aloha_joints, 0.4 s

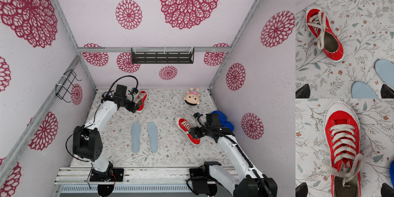R joints 0 58 40 -43 -11 -18, 248 -269 120, 49 19 -85, 37 -93 0, 92. L joints -14 95 81 -40 16 21, 407 155 193, 48 -41 -78, -65 -76 0, 92. Camera -122 57 890, 64 0 -77, 0 -100 0
[-0.242, 1.664, 1.408, -0.698, 0.284, 0.366, 0.99, 0.005, 1.017, 0.698, -0.743, -0.195, -0.311, 0.99]

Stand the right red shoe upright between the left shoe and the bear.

[-0.242, 1.664, 1.408, -0.698, 0.283, 0.366, 1.00, -0.072, 1.027, 0.687, -0.712, -0.289, -0.420, 1.00]
